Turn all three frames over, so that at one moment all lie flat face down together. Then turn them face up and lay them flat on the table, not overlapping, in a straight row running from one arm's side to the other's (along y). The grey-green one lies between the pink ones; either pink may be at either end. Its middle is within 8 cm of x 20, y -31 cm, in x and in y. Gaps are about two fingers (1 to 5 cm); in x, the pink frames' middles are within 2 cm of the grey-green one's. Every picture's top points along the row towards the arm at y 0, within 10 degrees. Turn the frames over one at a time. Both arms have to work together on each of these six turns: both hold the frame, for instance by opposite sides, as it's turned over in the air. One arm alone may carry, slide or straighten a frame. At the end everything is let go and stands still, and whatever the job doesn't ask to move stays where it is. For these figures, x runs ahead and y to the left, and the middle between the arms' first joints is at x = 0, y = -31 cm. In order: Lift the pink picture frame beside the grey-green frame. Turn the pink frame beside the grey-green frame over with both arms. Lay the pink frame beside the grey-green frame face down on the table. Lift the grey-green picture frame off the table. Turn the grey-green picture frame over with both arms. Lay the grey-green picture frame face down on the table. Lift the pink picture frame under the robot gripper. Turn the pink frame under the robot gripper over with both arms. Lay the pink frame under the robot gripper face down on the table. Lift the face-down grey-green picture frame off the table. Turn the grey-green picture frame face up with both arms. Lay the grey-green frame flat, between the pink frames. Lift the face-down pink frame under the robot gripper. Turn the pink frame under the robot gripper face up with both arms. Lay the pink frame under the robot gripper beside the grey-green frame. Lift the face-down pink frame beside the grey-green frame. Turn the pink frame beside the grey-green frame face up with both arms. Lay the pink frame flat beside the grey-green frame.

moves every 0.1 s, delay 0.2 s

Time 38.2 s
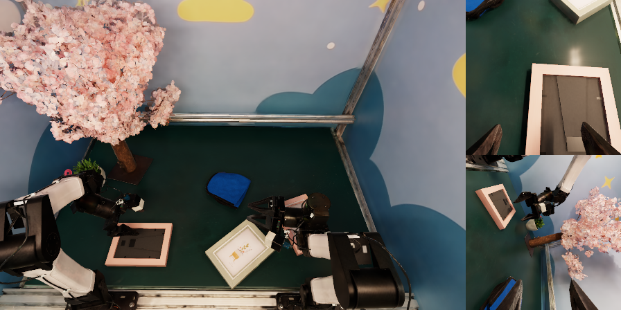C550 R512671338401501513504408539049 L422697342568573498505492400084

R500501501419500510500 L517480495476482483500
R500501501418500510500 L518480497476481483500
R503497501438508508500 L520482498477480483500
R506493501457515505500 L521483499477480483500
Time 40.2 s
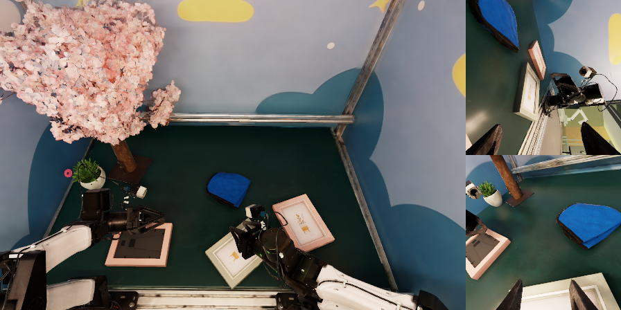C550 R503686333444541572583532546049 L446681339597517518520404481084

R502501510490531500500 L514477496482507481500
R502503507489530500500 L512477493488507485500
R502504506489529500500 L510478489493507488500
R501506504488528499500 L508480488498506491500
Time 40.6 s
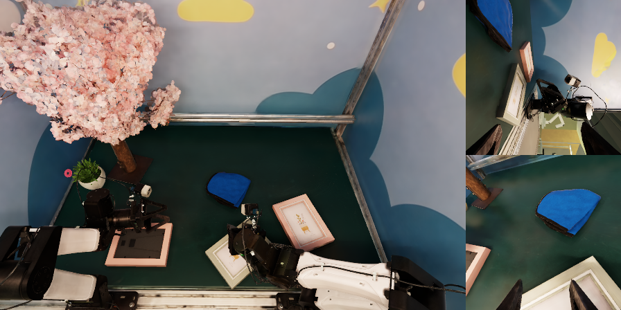C550 R501689335464553577592533521049 L448681342598509516509400498084

R501509502488528498500 L505482489502504494500
R502510500487527497500 L503484491506503497500
R503512499487526496500 L503489492506502498500
R504512498487525495500 L503494493505502499500
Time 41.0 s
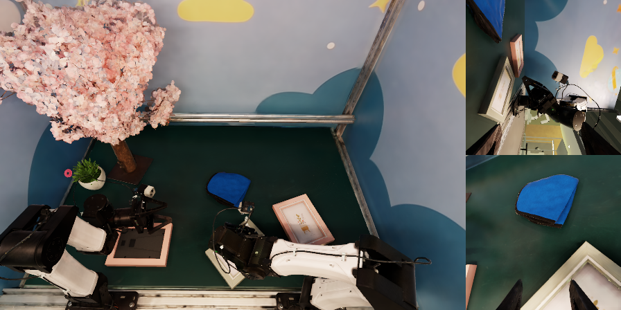C550 R499693336487567574594532488049 L450677341599502512501400506084

R505514497486525494500 L502497494504502499500
R506515496485524494500 L502498496504501500500
R507516495485524494500 L501499497504501500500
R509517494484524493500 L501498498504500500500
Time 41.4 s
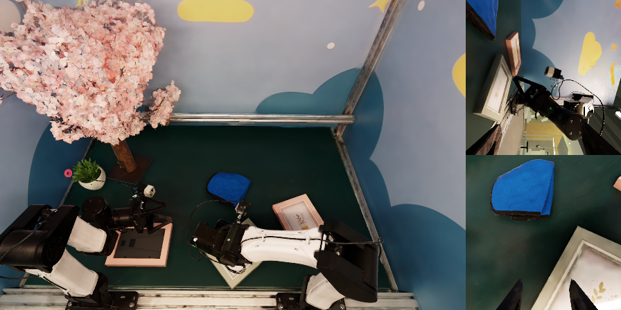C550 R497696337504575566590527464049 L450676340599501511500400505084

R509512494488517494500 L500498500503500500500
R509511494489515494500
R510509493490513494500
R507510496490514493500
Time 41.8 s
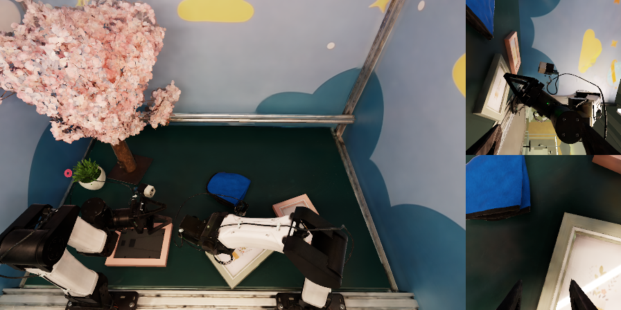C550 R497701336519584551579517442049 L450675339599500510500400502084

R506511496490513493500
R507510495489513493500
R508509495489513493500
R508507495491511493500
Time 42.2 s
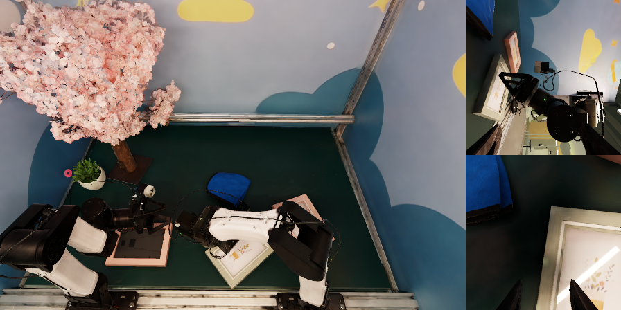C550 R497704336527587541571511431049 L450675339599500510500400502084

R507505494493507494500
R508502494495503494500
R507500495497501495500
R506499497498500495500
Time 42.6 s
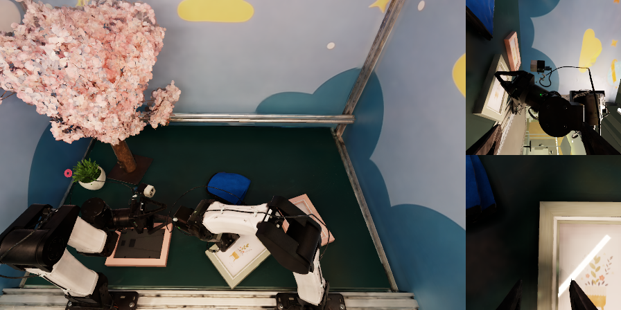C550 R497706336532589532564505423049 L450675339599500510500400501084

R505499498498499495500
R504500499498499495500
R503501499499499496500
R503500500
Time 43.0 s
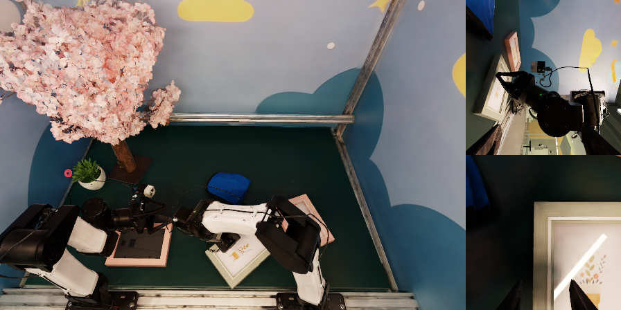C550 R498706335534589530563502422049 L450675339599500510500400502084

hold
hold
hold
hold
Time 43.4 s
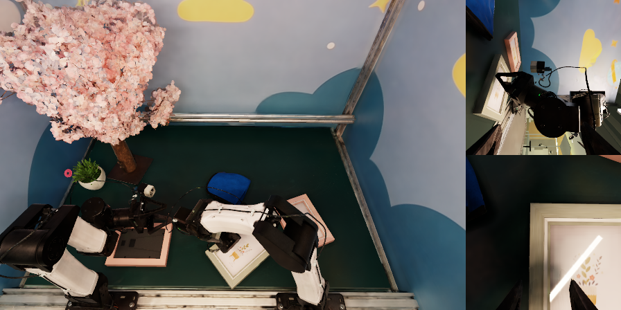C550 R499707335536589529563499422049 L450675339599500510500400502084

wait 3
R496506503
R493513504500501501500
R493515503
R493515502
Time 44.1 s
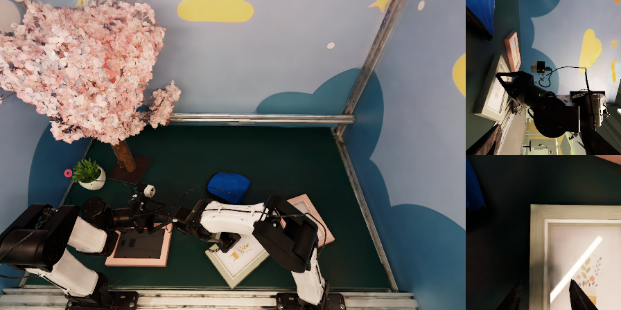C550 R499707335537588529563499422049 L450675339599500510500400502084

R493512501
R494511500
R495513499
R496514499
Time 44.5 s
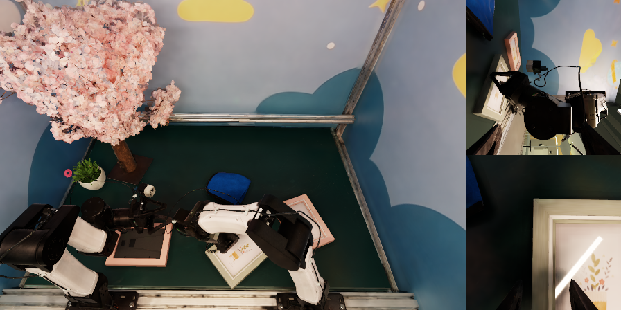C550 R498710336537588529563499422049 L450675339599500510500400502084

R497512498500501501460
R499509498500501501460
R498509498500501501471
R498509499500501502477
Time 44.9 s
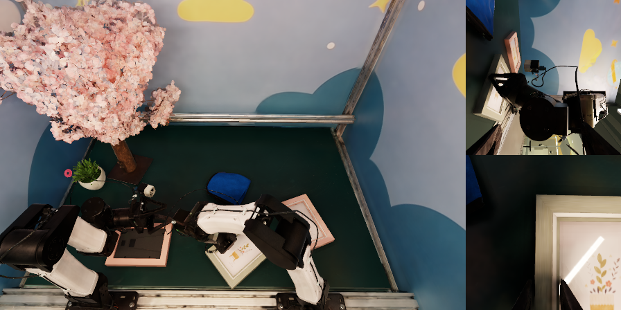C550 R497711336537588529563499422027 L450675339599500510500400502084

R498509499500501502477
R498509498500501502477
R499494499
R500479500
R501464501
R501462501
R503451499
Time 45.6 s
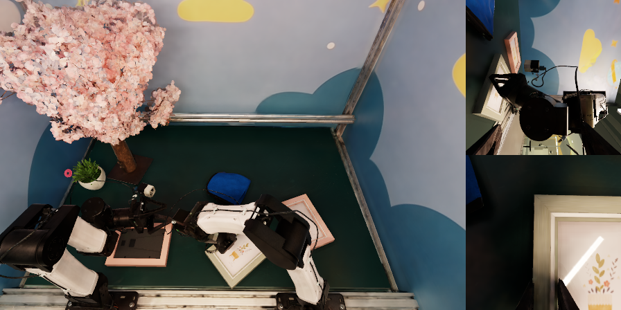C550 R497711336537588529563499422024 L450675339599500510500400502084

R506444497
R508443496
R509452495499492498490
R511462494498484498490
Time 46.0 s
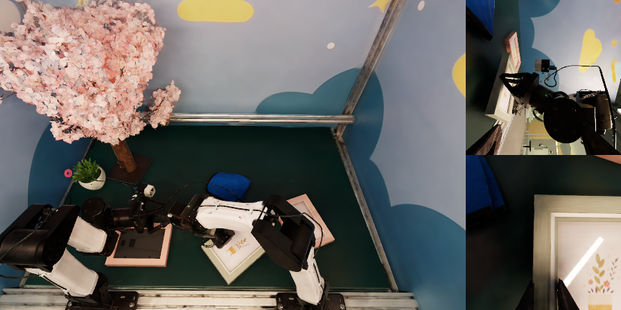C550 R495701337535589531563502422024 L450675339599500510500400502084

R512469494498477497490
R511472496499472497490
R506474498500470497490
R502475500501468498490
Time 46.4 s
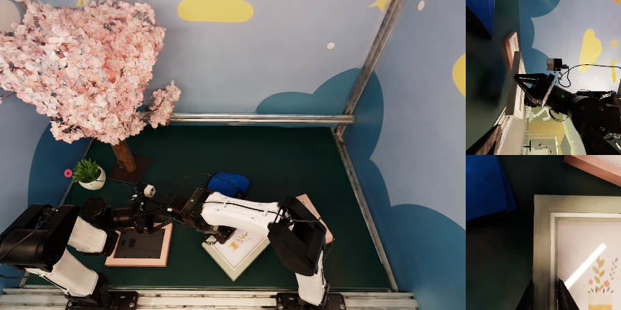C550 R496692336530589533574500432024 L450675339599500510500400502084

R499475501502468499490
R498476501503468500490
R496475501503468501490
R494475501503468501490
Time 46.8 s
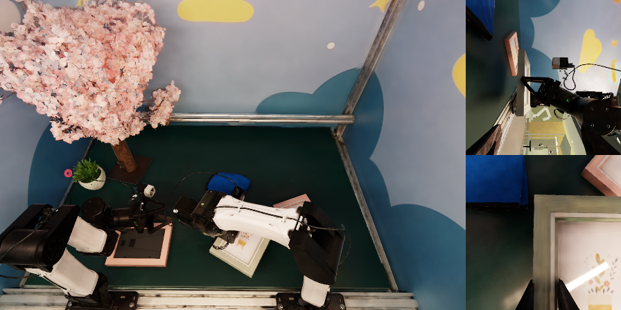C550 R497688335521590539590498456024 L450675339599500510500400502084

R492476500503468501490
R491478499503468501490
R490479496502467502490
R488479495502467503490
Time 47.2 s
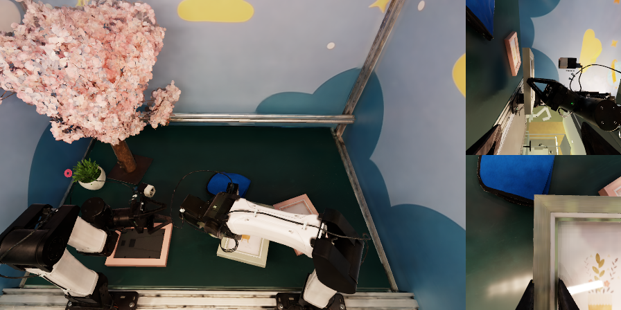C550 R496684335510589544598498483024 L450675339599500510500400502084

R487479494502467504490
R486479495502467504490
R485480495502467504490
R484479495502468505490
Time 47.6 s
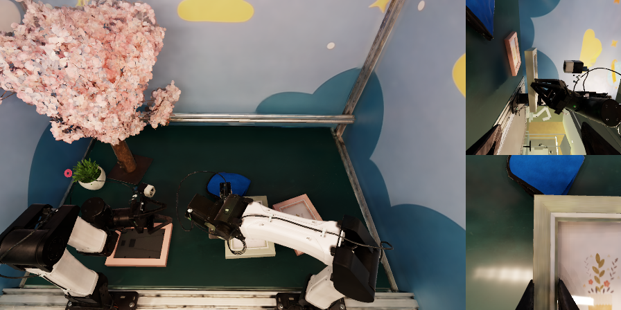C550 R496682333499590544600497508024 L450675339599500510500400502084

R484479495502468505490
R484478496502468506490
R484478496502468506490
R483478495502468507490
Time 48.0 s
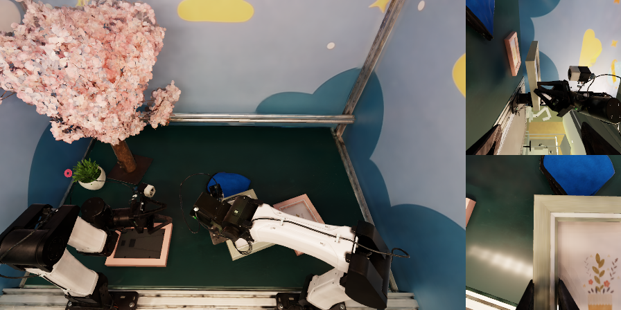C550 R493679330488591540593497537024 L450675339599500510500400502084

R482477494502467507490
R482476494503467508490
R481474494503467509490
R480472494503467510490
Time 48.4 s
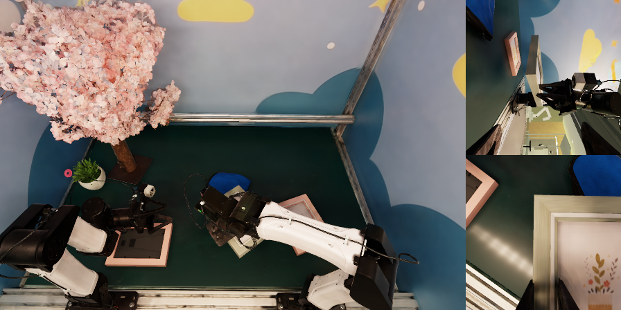C550 R492678329478592532579498561024 L450675339599500510500400502084

R479470494503467510490
R478467494504467511490
R478466494504467511490
R479468494503467511490
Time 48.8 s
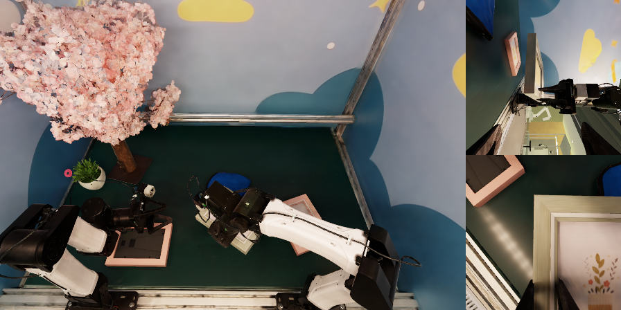C550 R490676326469593520556500583024 L450675339599500510500400502084

R480470493503467510490
R480472493502466509490
R480478491502466509490
R481483491502466509490
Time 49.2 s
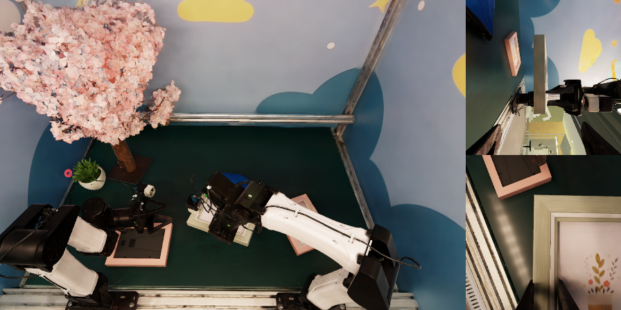C550 R487673325463592510531502595024 L450675339599500510500400502084

R484484492502475509490
R486482495502483509490
R487479498502490510490 L508500500500501500500
R487478500502493511490 L515500499500503500500
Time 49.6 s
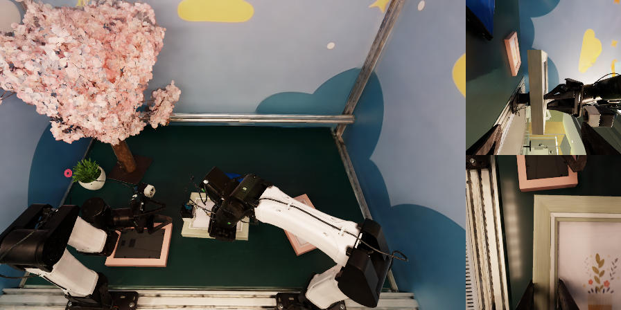C550 R486674323463593500509504600024 L450675339599500510500400502084

R487479501502495510490 L527501499500505500500
R487479501502496510490 L531501502500504500500
R489481501502497509490 L531502505499503500500
R492486501502498507490 L523502507
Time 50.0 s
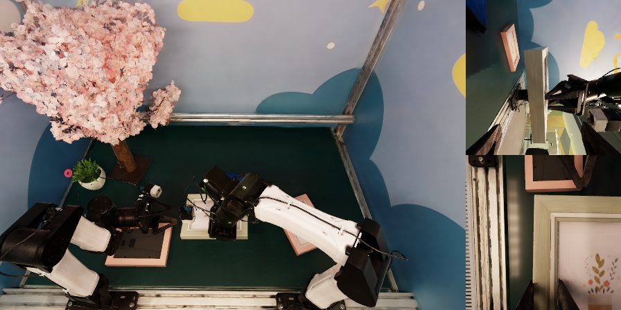C550 R485672323460592498503504600025 L458675337600500502500400501084

R495491501502499505490 L517498507499499500500
R497492501502500504490 L513494506
R498493501502500503490 L511492505
R499496501 L509491504501499500500
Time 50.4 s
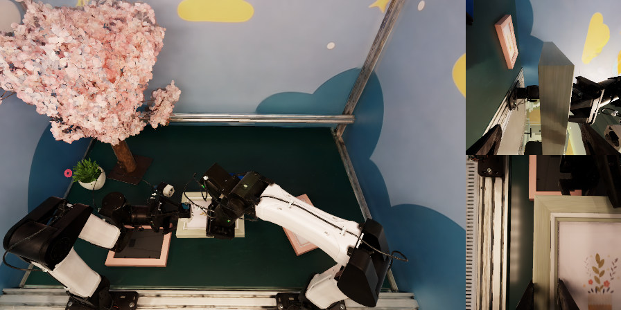C550 R483670323457590497501504600025 L464675338600500498500400502084

L507490504
L507490504
L507490502501499500500
L508490502
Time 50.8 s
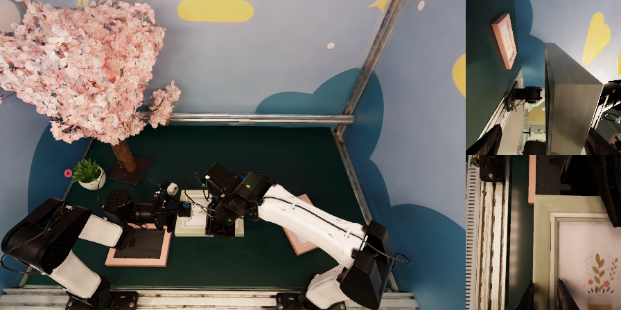C550 R483668323454589499501502600025 L467673338600501498501400503084

L506492502
L503494502501499500460
L501495502501499500460
L501494502502499499460
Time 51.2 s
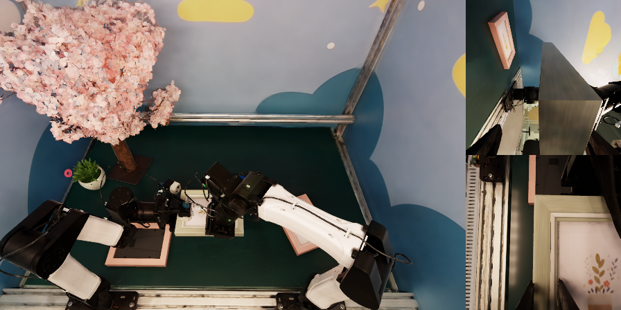C550 R483668323454589499501502600025 L469672338600501497501400504066

L501493502503499499460
L500495501502499500464
R498500501 L499502500499499501483
R498499501 L499501499500499500483
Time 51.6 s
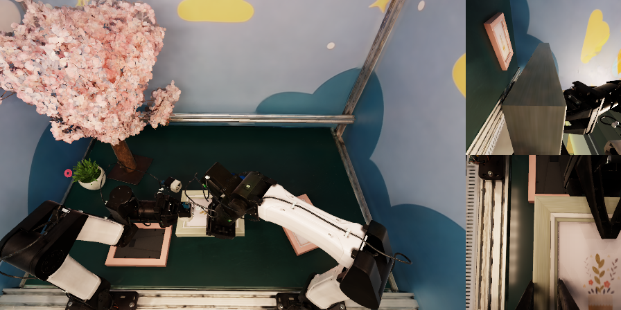C550 R483669323455589499501502600025 L470670339600500496500400501018

L499501500500499500483
hold
hold
hold
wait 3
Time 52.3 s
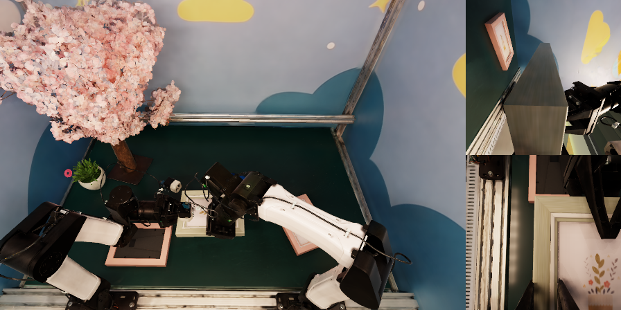C550 R483669323455589499500502600025 L470670338600500497501400501018

hold
hold
R499499501500501501516
R499499501500501501516
R499500501500501501514
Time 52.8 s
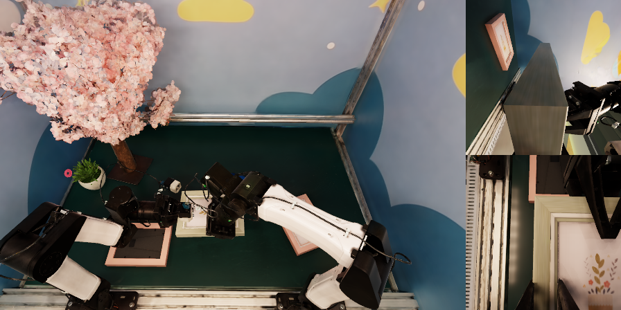C550 R483669323455589498500502600025 L469671338600500497500400501018

R505505495498500497500 L501496501
R509508493497500495500 L501494501503501499490
R510508492497499495500 L501494501503501499490
R510499491491503499540 L501494501503501499490
